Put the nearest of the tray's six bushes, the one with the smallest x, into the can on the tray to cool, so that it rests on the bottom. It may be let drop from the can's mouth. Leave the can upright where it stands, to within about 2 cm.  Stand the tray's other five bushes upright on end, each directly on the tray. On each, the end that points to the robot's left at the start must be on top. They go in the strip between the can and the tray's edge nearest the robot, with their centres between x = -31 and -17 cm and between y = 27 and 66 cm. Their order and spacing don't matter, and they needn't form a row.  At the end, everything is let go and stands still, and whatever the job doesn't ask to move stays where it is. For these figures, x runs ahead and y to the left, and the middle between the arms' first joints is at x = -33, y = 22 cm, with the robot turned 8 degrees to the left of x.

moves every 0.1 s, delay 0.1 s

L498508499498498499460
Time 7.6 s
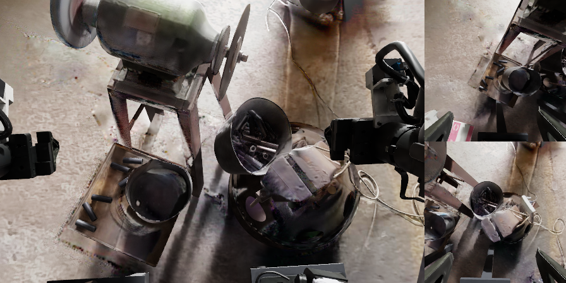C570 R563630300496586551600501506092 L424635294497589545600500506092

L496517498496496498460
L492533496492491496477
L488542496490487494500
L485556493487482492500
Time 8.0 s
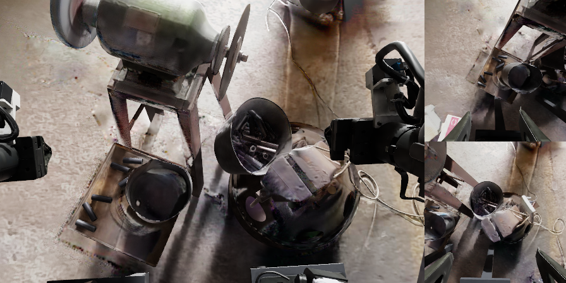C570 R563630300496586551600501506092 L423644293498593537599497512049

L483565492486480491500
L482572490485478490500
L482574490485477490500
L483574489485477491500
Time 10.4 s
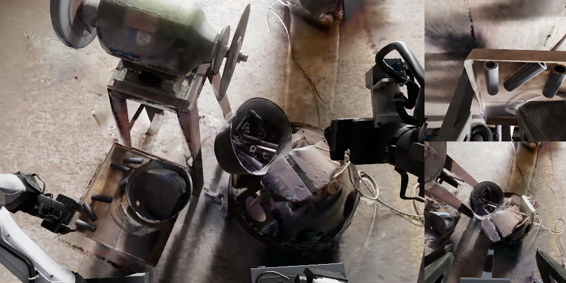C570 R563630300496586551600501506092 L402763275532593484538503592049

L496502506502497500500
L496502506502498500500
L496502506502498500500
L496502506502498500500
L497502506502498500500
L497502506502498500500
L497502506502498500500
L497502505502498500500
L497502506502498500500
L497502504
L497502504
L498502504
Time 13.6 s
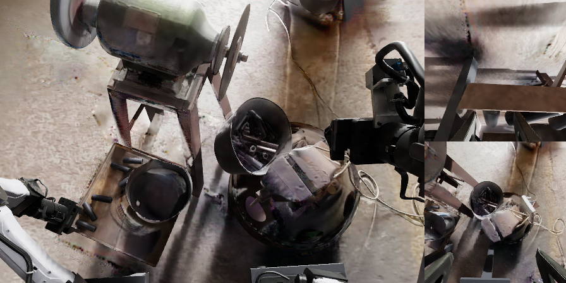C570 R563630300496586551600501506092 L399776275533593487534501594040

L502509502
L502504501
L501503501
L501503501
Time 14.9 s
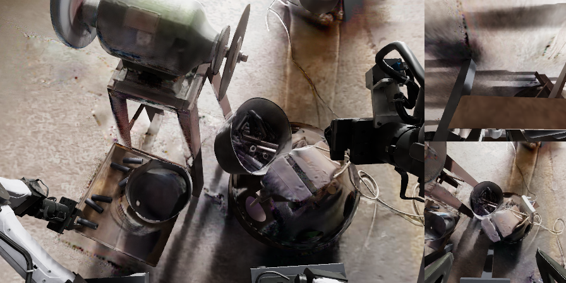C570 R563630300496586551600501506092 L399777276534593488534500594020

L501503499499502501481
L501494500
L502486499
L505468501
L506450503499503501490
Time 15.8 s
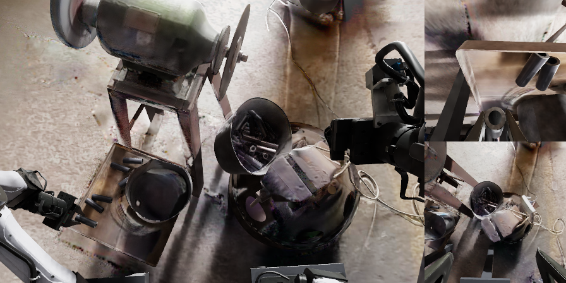C570 R563630300496586551600501506092 L406754278532593484541501591020

L538426517502514506490
L542428516502515506490
L546433517504516507490
L550437517506517507490
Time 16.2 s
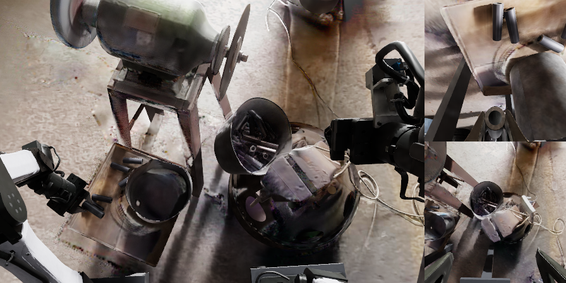C570 R563630300496586551600501506092 L421731285526595481557501582020

L558449517508519508490
L563458516509520508490
L567480516510522509490
L567496516512523510490
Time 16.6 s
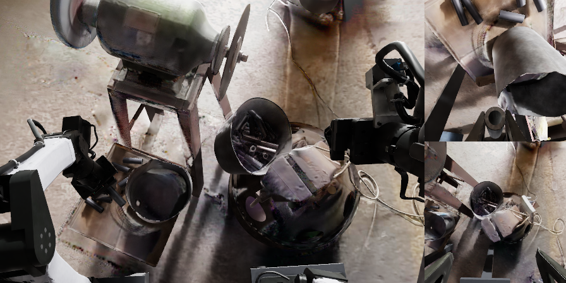C570 R563630300496586551600501506092 L443718292516597484576498565020

L556516517513522511490
L545529514511519512490
L525541503505512511490
L509544496501507510490
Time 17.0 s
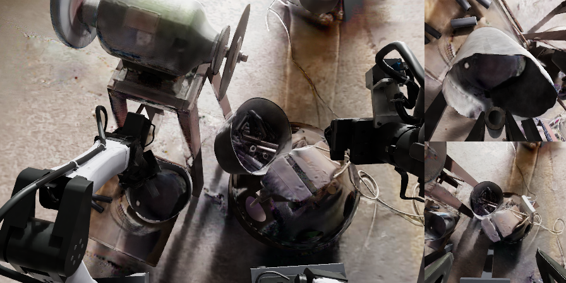C570 R563630300496586551600501506092 L462726300507600498590495544020

L499534494500503508490
L495525494499501506490
L495513494499501505490
L496506494500501504490
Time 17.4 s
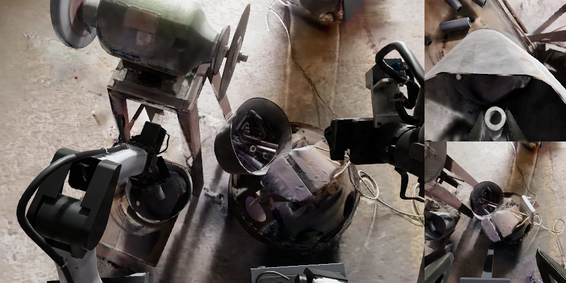C570 R563630300496586551600501506092 L463736300503600497590499543020

L497501495500501504490
L497500495500502503490
L498500494500502503490
L498500494500502503490
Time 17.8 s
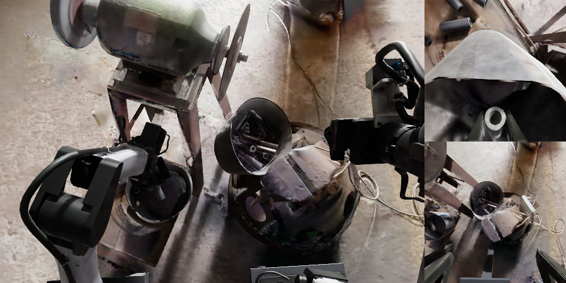C570 R563630300496586551600501506092 L462736300503600498590499544020

L498500494500502503490
L498500495500502503490
L498500495500502503490
L498499496500502503490
L498499496
L498499496
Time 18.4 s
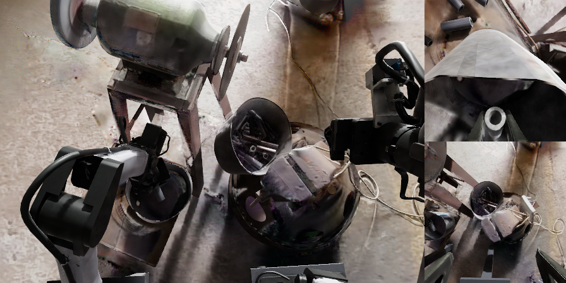C570 R563630300496586551600501506092 L462737300502600498590500543020

L498499497
L498499497
L499499497
L499499497
L499499497
L499499497
L499499497
L498499497
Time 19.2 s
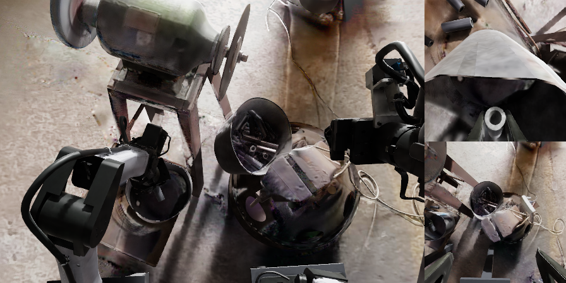C570 R563630300496586551600501506092 L462737299501600498591500542020

L498499497
L499498499
hold
L500498500
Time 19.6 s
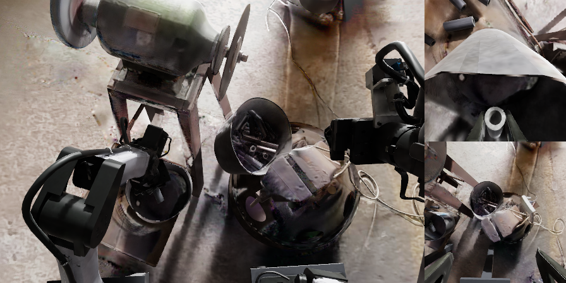C570 R563630300496586551600501506092 L462737299500600498591501542020

L500498501
L500498500500500500529
L500498500500500500529
L500498501501500500522
L500498501
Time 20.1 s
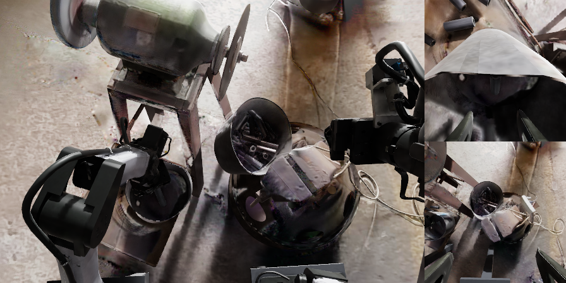C570 R563630300496586551600501506092 L462737299500600498591501542048

L500498500
L500498500
L500489500
L500481500
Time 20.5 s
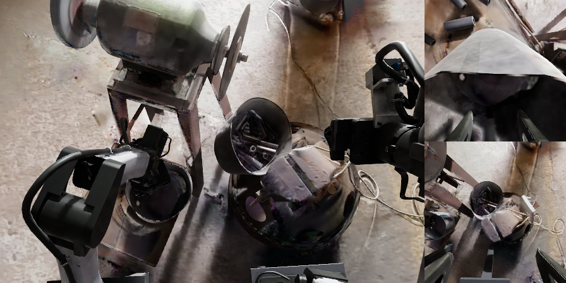C570 R563630300496586551600501506092 L462737298500600497591502542048

L493464502501496498500
L487450504501491496500
L469447507499480492500
L452452510497469487500
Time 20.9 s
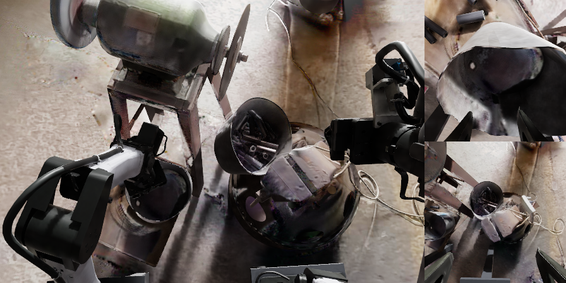C570 R563630300496586551600501506092 L456726295499600491588505548048

L441472513495464484500
L438489513494464482500
L444515511494468482500
L449538506492471481500
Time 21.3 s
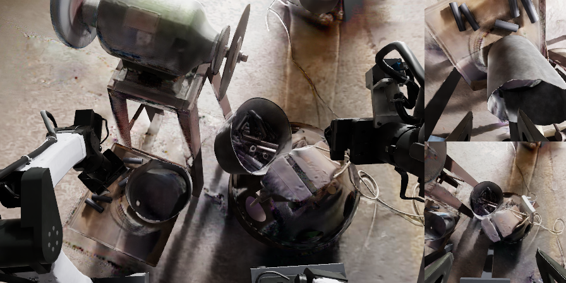C570 R563630300496586551600501506092 L433721297517598487560500580048

L460556500492476481500
L466563502495478483500
L472565504498480485500
L476565504499481486500
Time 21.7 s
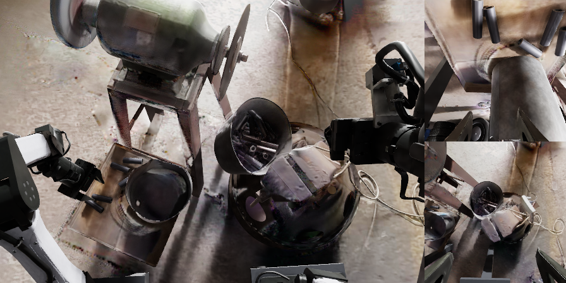C570 R563630300496586551600501506092 L419743294536592482536504593048

L481558504500485488500
L485552504501487490500
L491540506502491493500
L494533507503494495500
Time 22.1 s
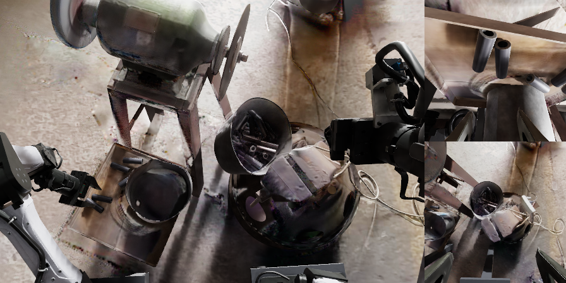C570 R563630300496586551600501506092 L414762293546588485523504597048

L497519507503496496500
L498509507503497497500
L498502506503497497500
L498501506503497498500
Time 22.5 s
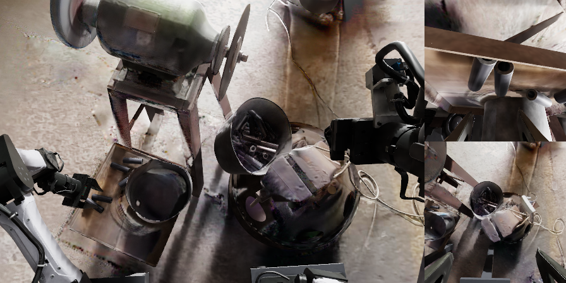C570 R563630300496586551600501506092 L414766293547587486522504598048

L498502506503498498500
L498502505502498498500
L498501505502498498500
L498501505502498498500
L499502504502498498500
L499502504502498498500
L499501504502498497500
L499501504502498498500
L499502504502498498500
L499502504502498497500
L499501504502498497500
L499501504502498498500
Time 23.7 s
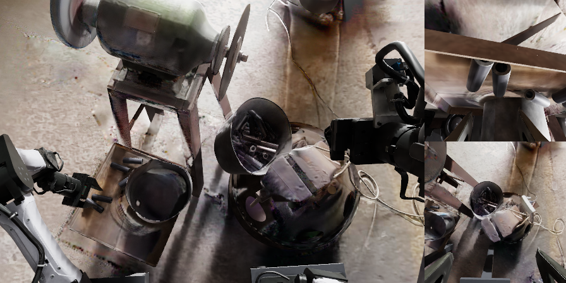C570 R563630300496586551600501506092 L413766294547587487522503598048

L499502503502498497500
L499502503502498497500
L499502503502498497500
L499502503502498497500
L499502503502498497500
L500501502501498498500
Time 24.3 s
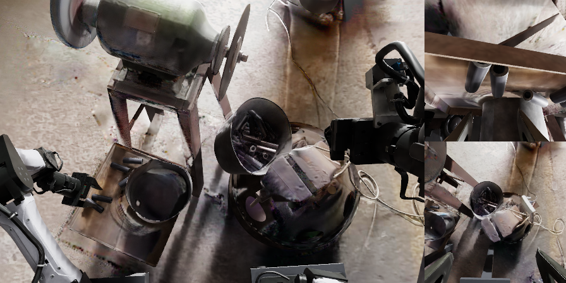C570 R563630300496586551600501506092 L413766294548587488521502598048

hold
hold
hold
hold
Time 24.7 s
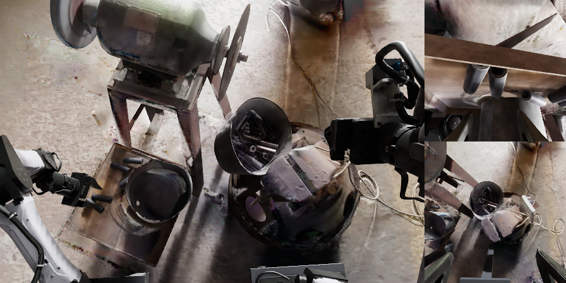C570 R563630300496586551600501506092 L413766295549586489520501598048

L504508500500501500491
L508515500500502500491
L508521499500502500495
L505522500
L503519502
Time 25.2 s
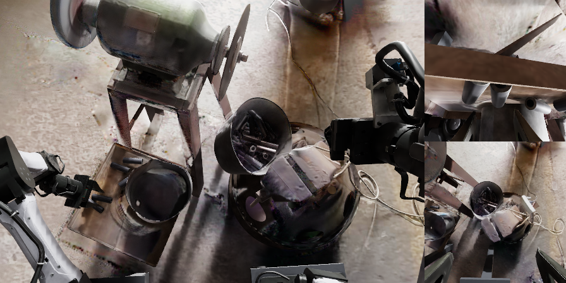C570 R563630300496586551600501506092 L414772293550586488520502598040

L502517504
L502515502
L501515497
L501509496498501502500
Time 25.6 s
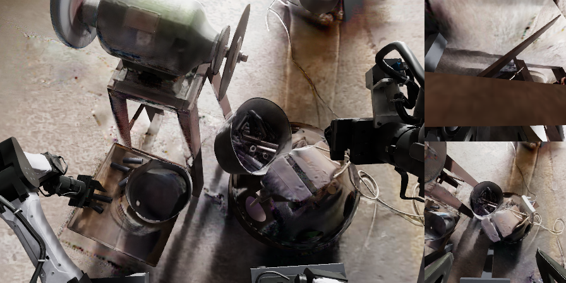C570 R563630300496586551600501506092 L415776295552585491519499598039

L500507497498502503500
L500506497498502503500
L499506497498502503500
L499505496498502503500
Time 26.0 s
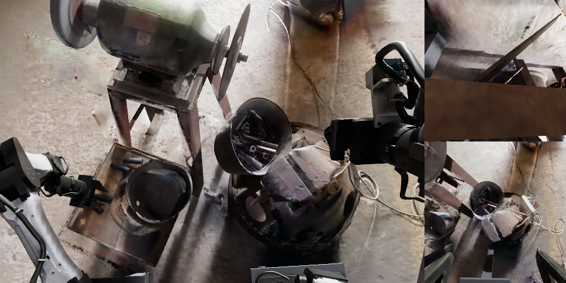C570 R563630300496586551600501506092 L415776295552585491519499598039

L499505496498501503500
L499505496498501503500
L499505496498502502500
L499505496498502502500
L499505496498502503500
L500504495498501503500
L500504494498501503500
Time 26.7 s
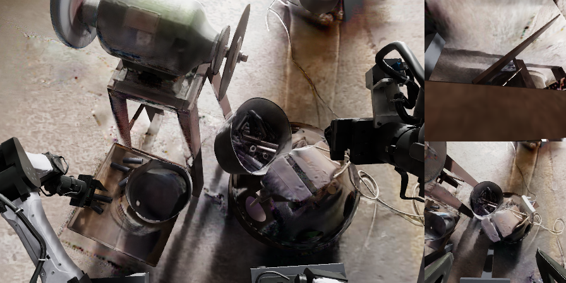C570 R563630300496586551600501506092 L415777296552585491519498598039

L500504494498502503500
L500503493497502502500
L500503494497502502500
L500504495498502503500
L500504495498501503500
L500504494498501503500
L500504494498502503500
L500503493497502502500
L500503493497502502500
L500504494498502503500
L500504495498501503500
L500504494498501503500
L500504494498502502500
L500503493497502502461
L500504494498502503461
L500503496498501502482
L500503495498501502481
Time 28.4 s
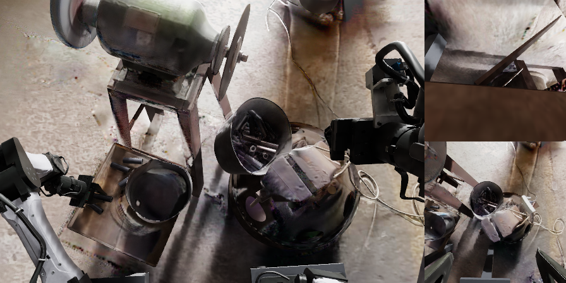C570 R563630300496586551600501506092 L415777295551585491519499598020

L500503496498501503481
L500496495499502502490
L500488495499502502490
L503476491505507502490
L504464490511513503490
L505461493524523502490
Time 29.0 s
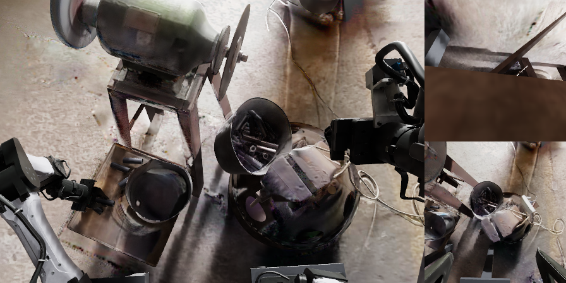C570 R563630300496586551600501506092 L419774289553584488523499597020

L506465496535530502490
L513473489540536499490
L519478481540538496490
L521481480543538496490
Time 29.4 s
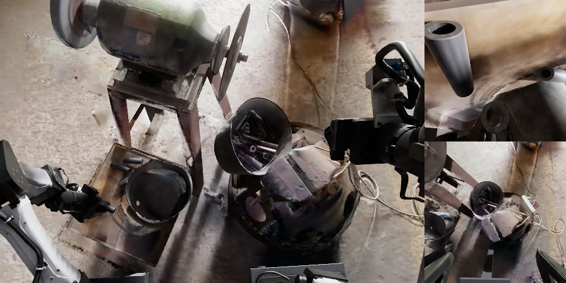C570 R563630300496586551600501506092 L422768284551586503550468580020

L520482482547538497490
L520481483550534499490
L520481483553531501490
L523483481552528502490
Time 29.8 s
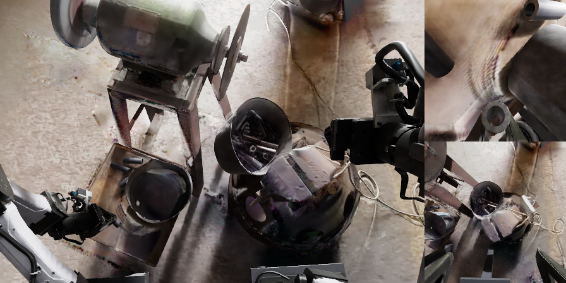C570 R563630300496586551600501506092 L427765276556579524569439539020

L529485475551526501490
L535488474548526502490
L535487478548526506490
L534487485548530511490
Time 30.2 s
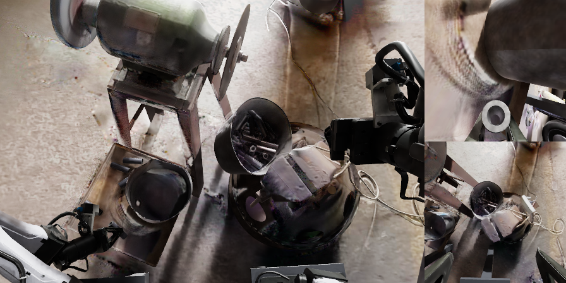C570 R563630300496586551600501506092 L436764266564564542572431495020

L535487487548533515490
L537487489547536517490
L540487488546538518490
L541488490544539518490
